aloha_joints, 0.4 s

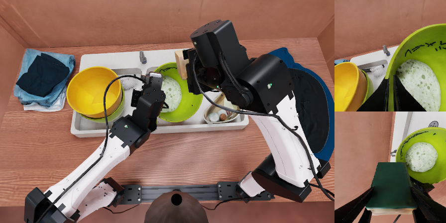R joints 40 98 138 -83 10 109, 313 -32 442, 65 32 -68, -68 -15 -72, 55. L joints -39 72 55 -14 -36 -3, 350 94 285, 91 2 -40, -9 -96 -26, 5. Camera 3 19 887, 38 2 -93, -3 -100 -4
[-0.679, 1.250, 0.957, -0.236, -0.628, -0.045, 0.06, 0.705, 1.714, 2.402, -1.457, 0.166, 1.896, 0.60]

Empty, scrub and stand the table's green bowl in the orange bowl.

[-0.752, 1.203, 0.784, 0.062, -0.715, 0.300, 0.00, 0.583, 1.882, 2.555, -1.404, -0.068, 1.837, 0.16]
